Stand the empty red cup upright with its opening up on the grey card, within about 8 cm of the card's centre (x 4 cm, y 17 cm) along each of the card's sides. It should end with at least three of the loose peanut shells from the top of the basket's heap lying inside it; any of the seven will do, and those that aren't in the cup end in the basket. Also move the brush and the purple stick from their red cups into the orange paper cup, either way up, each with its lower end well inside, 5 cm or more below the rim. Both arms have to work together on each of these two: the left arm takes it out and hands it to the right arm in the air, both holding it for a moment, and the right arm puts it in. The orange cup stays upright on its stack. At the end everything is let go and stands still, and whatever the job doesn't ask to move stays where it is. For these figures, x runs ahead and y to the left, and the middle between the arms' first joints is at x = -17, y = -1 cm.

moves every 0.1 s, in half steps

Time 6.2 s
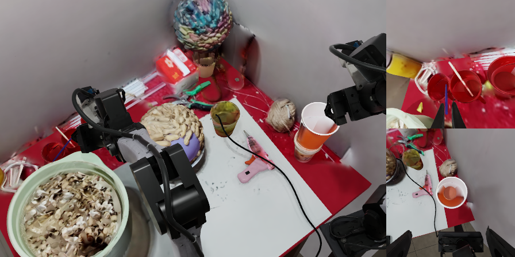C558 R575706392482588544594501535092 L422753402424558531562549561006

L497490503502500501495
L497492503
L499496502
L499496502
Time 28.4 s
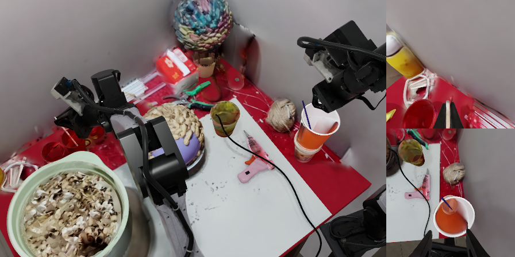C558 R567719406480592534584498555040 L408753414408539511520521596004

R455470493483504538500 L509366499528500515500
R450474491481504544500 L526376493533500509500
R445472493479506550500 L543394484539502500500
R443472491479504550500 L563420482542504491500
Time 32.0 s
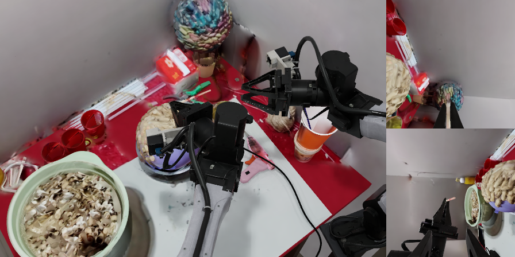C558 R522708403401507507508600506041 L485709396441522578498403526004

R488502498488500508500 L521494489516498493500
R490502498490500505500 L515494489513496494500
R490504498490500505500 L513494488513496494500
R493502497494500504500 L511494489510496495500
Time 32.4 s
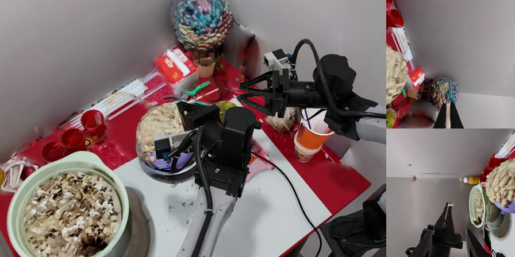C558 R520708403400503507503600502041 L489708395442519579495402520004

R492502499494500504500 L511496489510498495500
R492502499494500504500 L513496490510498495500
R492502499494500504500 L512496492510498497500
R494504498 L505496493507498498500
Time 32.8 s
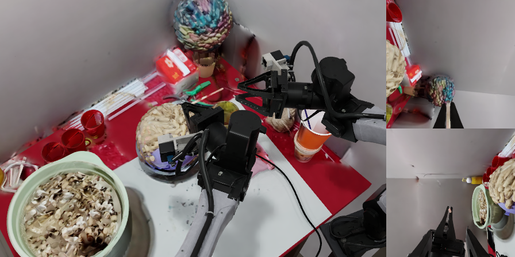C558 R519708403400501507501600500041 L491708394443517580493401515004

R496504499 L500498494
L498498495
L500498496
L500498496
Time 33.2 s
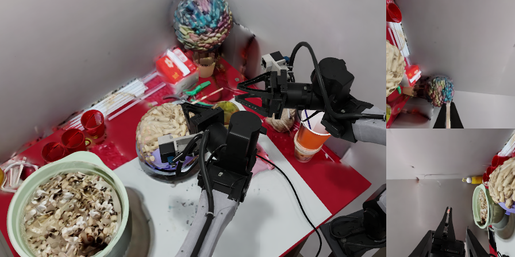C558 R519708403400501507501600499041 L491708394442516580493401514004

L500500496
hold
hold
hold
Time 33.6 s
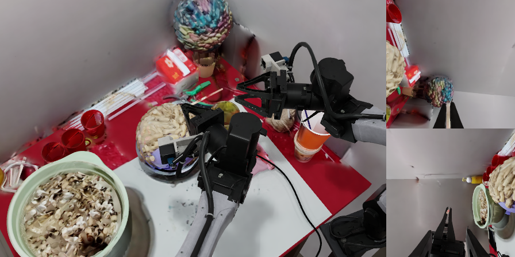C558 R519708402400501507501600499041 L491708393442515580493401514004

hold
R490498503
R478498507
R466494510503500499500
R463482513
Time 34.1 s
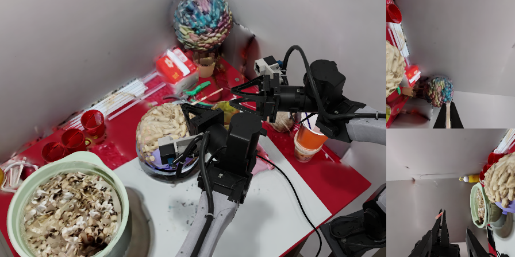C558 R515712403400504506503600496041 L491708393442515580493401514004

R464466514509500504500
R469464514509500504500
R475468510509500504500
R477470504509500504500
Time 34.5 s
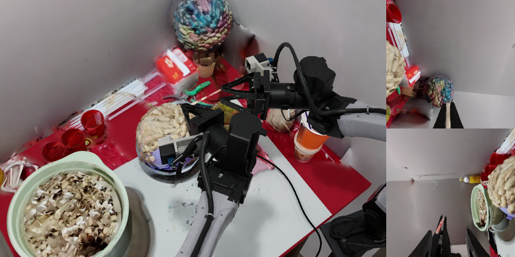C558 R511711403400504505504600496041 L491708393442515580493401514004

R480472501509502504500
R482470502509502504500
R484470502509502504500
R484470502509502504500
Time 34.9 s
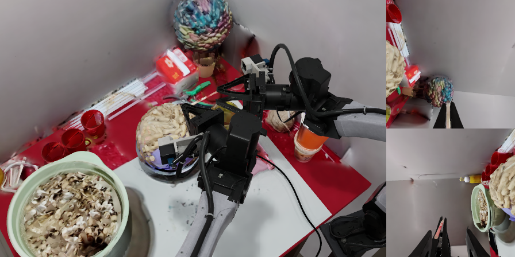C558 R508711402400504506504600497041 L491708393442515580493401514004

R488474504509502504500
R492474505507502503500
R493472506507500503500
R493472506509500504500
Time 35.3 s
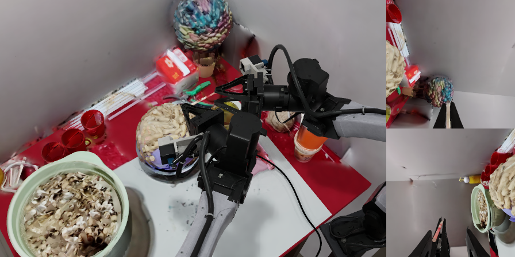C558 R508711402400504506504600497041 L491708393442515580493401514004

R494470504509500504495
R496472505509500504495
R497476503507500505490
R499486502504500501490
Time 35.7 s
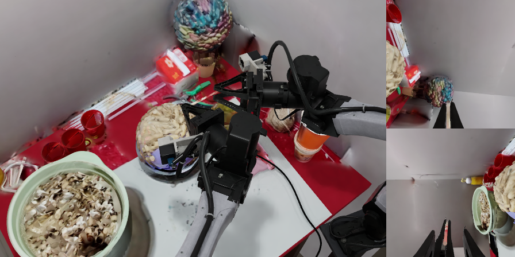C558 R507708403400503506503600500031 L491708393442515580493401514004

R499494502502500501490
R500496500502500501490
R500498500500500500490
R500498500500500500490
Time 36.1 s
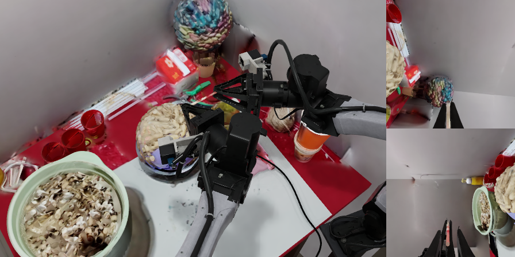C558 R507708403400503506503600500016 L491708393442515580493401514004

R500498500500500500491
R500500500500500500493
R500500500500500500495
R500500500500500500495
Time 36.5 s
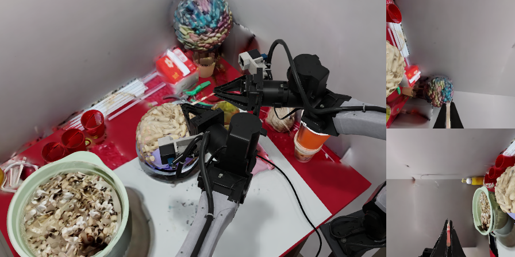C558 R507708403400502506503600501004 L491708393442515580493401514004

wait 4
R500502500500500500505
hold
hold
hold
L500500500500500500528
L500500500500500500528
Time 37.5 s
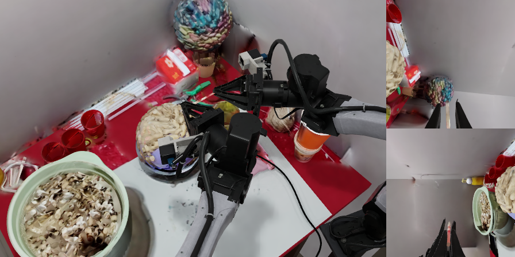C558 R507707403400502506502600501003 L491708393442515580493401514023

L502498501500500500515
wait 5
R509498504 L495498492500496500500
R516494508 L491498484
R534492511504500495500 L478502479498496506540
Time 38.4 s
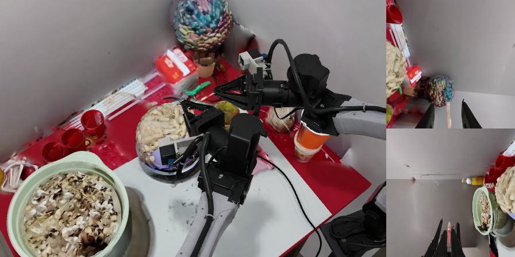C558 R507708404400504506504600500003 L491707392442515580493401514042

R553488514510502491500 L469506475496498509540
R568476507523504485500 L460522487490508520526
R577466496535504481500 L454532502485518528508
R575462490545504479500 L457540518475530536500
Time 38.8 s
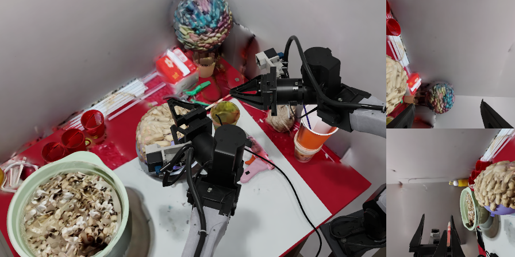C558 R517712405402519511519598502003 L483709389441512580501401515078

R573458490553502480500 L465546529471540540500
R569464493556504479500 L475544537471546540500
R570470497554506476500 L483544538472550539500
R569474499555508474500 L485544539472554539500
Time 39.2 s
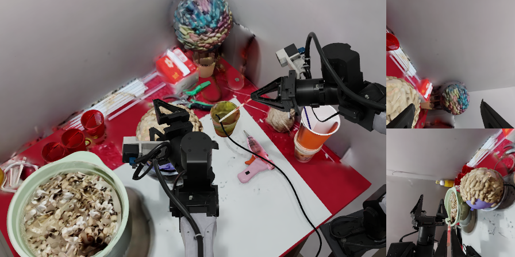C558 R529711402407532516535592519003 L473714393450511586521405525078

R570474502556508472500 L485548539472554539500
R571476504554510472500 L489552539472556539500
R571478504554510472500 L492552538473556537500
R573480505553510469500 L491550535475556537500
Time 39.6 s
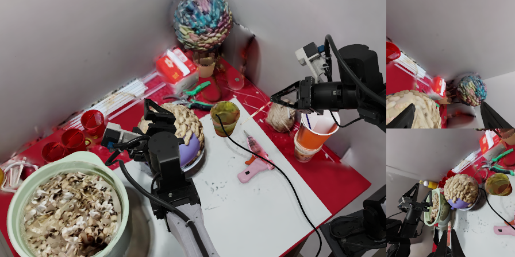C558 R539712401414544527551578536003 L466722398465518592542415532078

R576482504554510467500 L488542532478554539500
R575484506552512466500 L486536531480554540500
R576484504549512468500 L481524531482554540500
R578486504547512467500 L478506534489554541500
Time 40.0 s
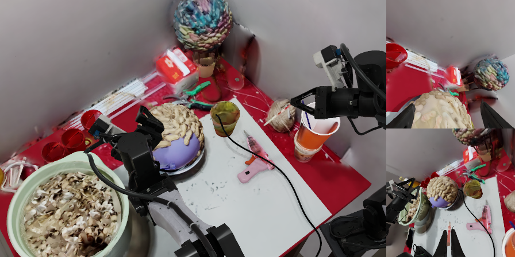C558 R550712400424551540565558549003 L460732402482528594561428533078

R578488504547512467500 L475498536492552542500
R578488504548512465500 L474506533490552541500
R578490503546514464500 L471512530489550541500
R581496501542514463500 L465510529490550543500
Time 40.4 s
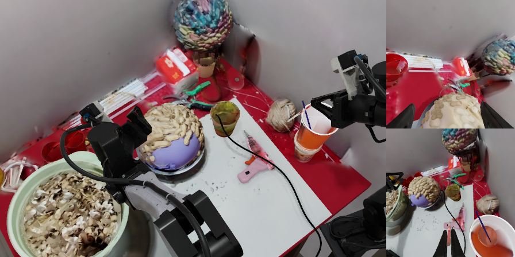C558 R561711399435553554575534557003 L454738406498537593578442524078

R583500502543516461500 L461508530492548544500
R577504502538514463500 L459506529493548545500
R570512502531514465500 L459508529493548545500
R555520502520512471500 L455508528495548545500
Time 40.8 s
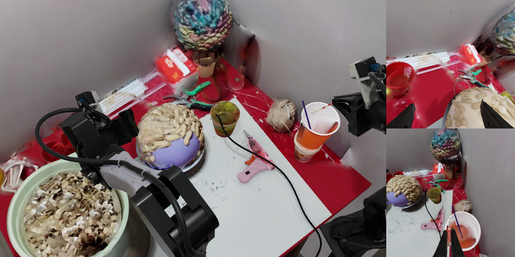C558 R572709398446549569581509557003 L448744410511548587590458512078

R542522501514510480500 L450508530497546546500
R527520502508508486500 L448510529497546546500
R517520500501506492500 L448512529496544543500
R511518500498504495500 L446514528498544544500
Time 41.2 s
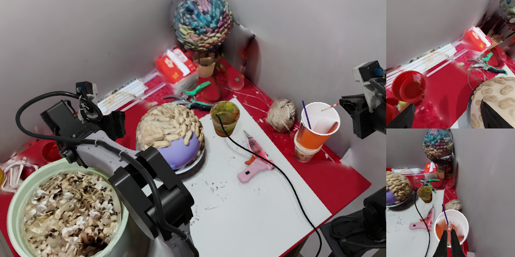C558 R575709398451548573583501555003 L442749414521559578596474494078

R509518499 L442516529498544544500
R508518497 L453508521501532535500
R508518497 L452510518500528532500
R506514496 L454512514497526529500
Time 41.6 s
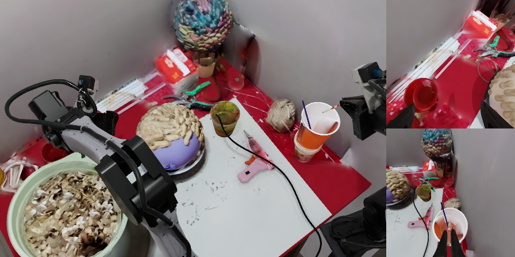C558 R576711398452549573584500555003 L437752418525566571597488477078

R503506497 L450514517497524529500
L460512510498516521500
L463510507500514517500
L466508506499512514500
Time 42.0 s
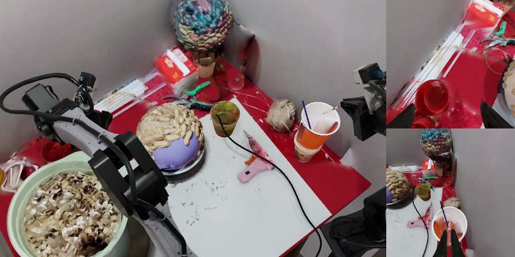C558 R576711398453550573584500554003 L434754420525570566594497467078

L467508508499510514500
L467512507498510512500
L472510506498508510500
L472510506498508510500
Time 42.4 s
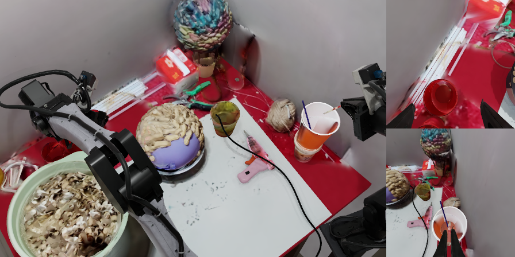C558 R576711398453550573584500554003 L431756421524574563593502462078

L474510505498508510500
L477506504500506506500
L481506504
L486504503
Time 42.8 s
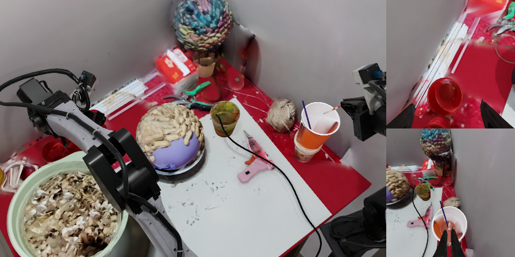C558 R576711398453550573584500554003 L429756421524575561591505459078

L487502501
L489502502
L489502502
L489502500
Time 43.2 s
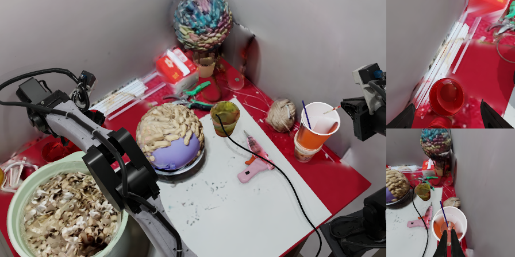C558 R576711398453550573584500554003 L429757421523575561591505459078

L493500497
L496498499
hold
L503496503
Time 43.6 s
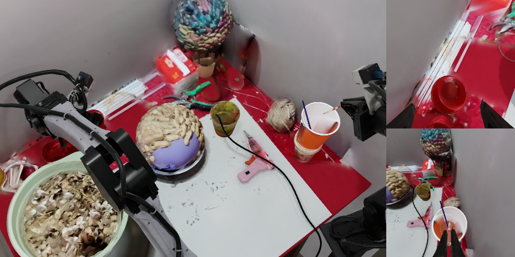C558 R576711398453550573584500554003 L427757421523575562591505459078

L503496503
hold
hold
hold
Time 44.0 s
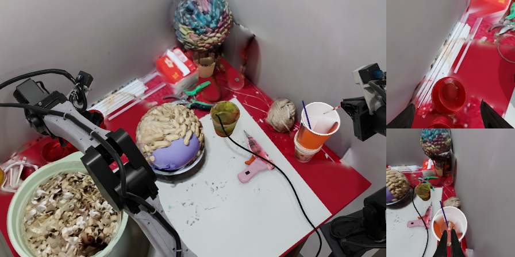C558 R576711398453550573584500554003 L428757421524575562591505459078

hold
R498510506495500496500 L504516506
R496518511492500493500 L506530513496500499500
R491542524481500484500 L511552521495500496500
R486562535471502476500 L513568528491500495500
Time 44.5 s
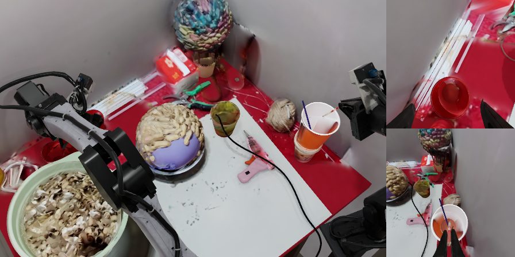C558 R575716400455557569584500554003 L427762422525575561591503459078

R483574543465502469500 L513562528493498497500
R485570544466502467500 L515550527494498498500
R490536531482500476500 L512524520
R491520529490498481500 L508518512
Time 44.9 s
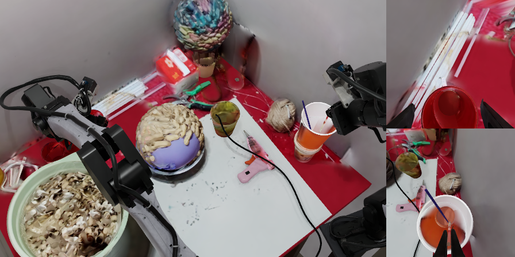C558 R574730405467578554585499553003 L428768425527575560591500459078

R490512526493498484500 L505518508
R488512525493498484500 L508522507495498502500
R488514521494496487500 L509520505493500502500
R489510517500496489500 L509518504493500502500
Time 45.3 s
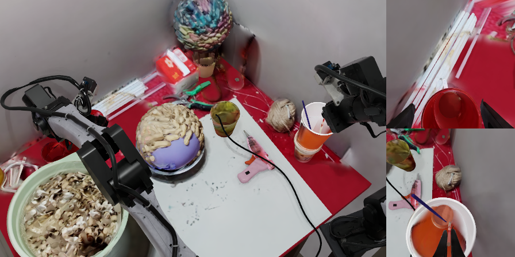C558 R573736407473584547585498552003 L428770426527575560591500459078

R490504513503496493500 L507512505
R490506513503496493500 L505506504
R490510513502496494500 L505504504
R491508512502496494500 L505506504
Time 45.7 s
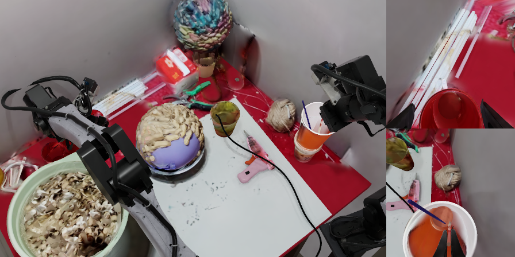C558 R572737408475585547585497552003 L429770426527576559591500459078

R493514508500496494500 L505506504
R493518506500496494500 L504504501
R493520506500496494500
R493514506500496494500
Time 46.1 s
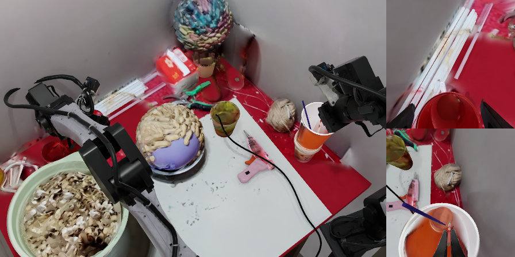C558 R572739409475585546585496553003 L429771427526577558591500459078

R493508506500496494500
R493504506502496494500 L500500500500500500495
R496502505502496494500 L500500500500500500495
R496502505504496495500 L500500500500500500490
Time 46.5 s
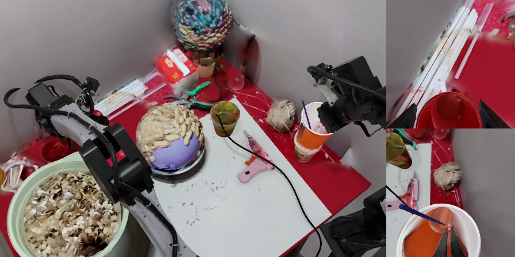C558 R572740409476586545585496553003 L429771427526577558591500460072

R494502504504496495500 L500500500502500501490
R496502505 L500500500500500500490
L500500500500500500490
L500500500500500500490
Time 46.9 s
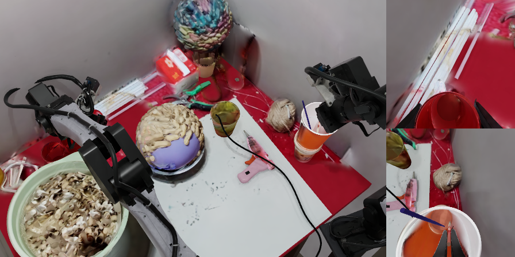C558 R572740410477586546584494553003 L429771427525577558592500460061

L500500500500500500490
L500500500500500500495
L500500500500500500495
R498500499499500502515 L500500500500500500495
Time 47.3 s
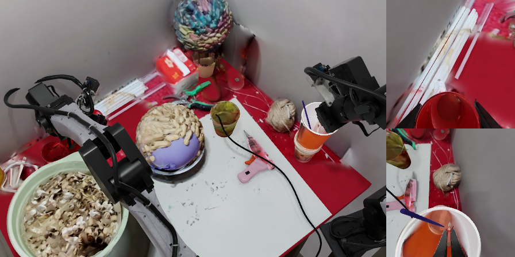C558 R571740410477586546584493554006 L429771427525577558592500460061

R500500500499500502515 L500500500500500500505
R500500500499500502510
hold
hold
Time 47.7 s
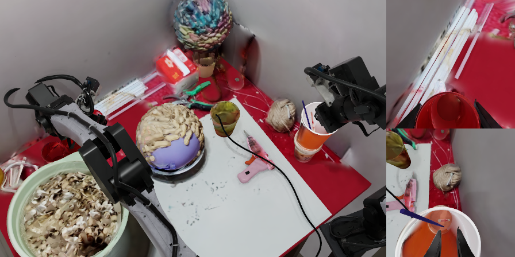C558 R571740410477586546584493554017 L429771427525577558592500460061

hold
hold
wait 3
R499492497 L502492501502500501500
R501484496 L502484501504500501500
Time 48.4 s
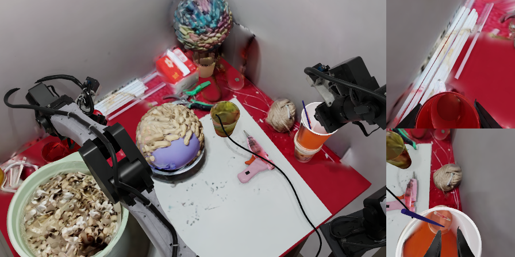C558 R571740409477586546584494554017 L429771427525577558592500460061

R502464494 L504460501509500504500
R502442494 L506436502512500507500
R498412493505498504500 L510406502516500508500
R499400487505498504500 L512376502521500512500
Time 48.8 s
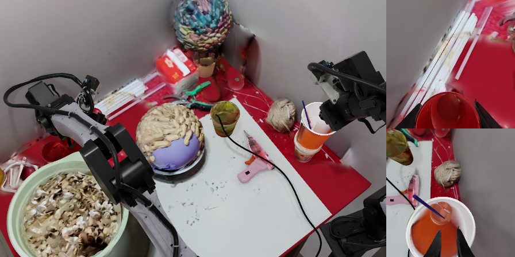C558 R573734407478587543584494554017 L429767427524576560592503460061

R502404467504496506500 L521366489523496513500
R504412452503494508500 L532372474519492512500
R503422443503492510500 L543400450513488505500
R503422443505492510500 L545422438508484501500
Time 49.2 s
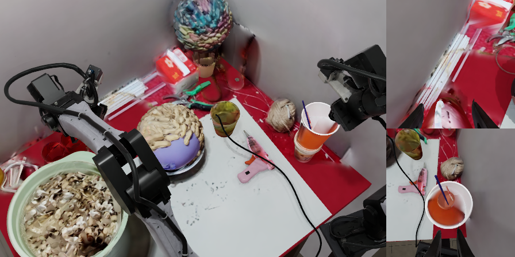C558 R575723398477588540581495559017 L434751422517572568593511464056

R501432447502494511500 L542442435503484499505
R502442456502498511540 L539448432501482498500
R503448460503498510540 L538450429500480500505
R503450460501500509540 L539450423502480501505
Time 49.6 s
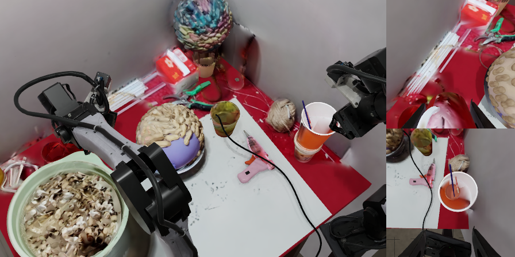C558 R576717390473589538578497563062 L442745412513572568596509472051

R502458473503502510535 L526456444504484501500
R503464482503504508524 L526458444502484501500
R504470484504504506508 L534464436500482500500
R504470484504502506500 L540464423498478499500
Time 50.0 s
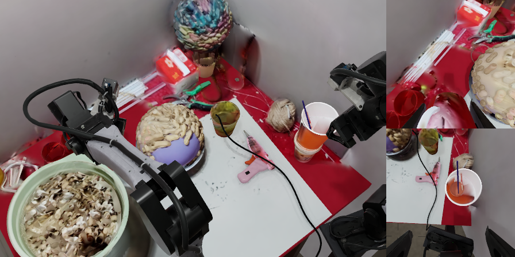C558 R575714387471589536577499564091 L447740403509572569597508479051

R506472490504504506500 L530466439500482500500
R507474494504504506500 L534474440500482500500
R505476498504504506500 L544486436497480497500
R505480498505504504500 L555488425495478496500
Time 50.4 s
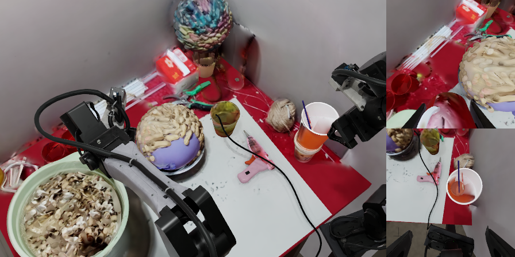C558 R575713386470588536577499564091 L453736394503573569599507488051

R505480498505504504500 L536484445499482497500
R505480498505504504500 L544492453501484498500
R503484499503504503500 L556508451497482497500
R503490499 L569510443495480496500
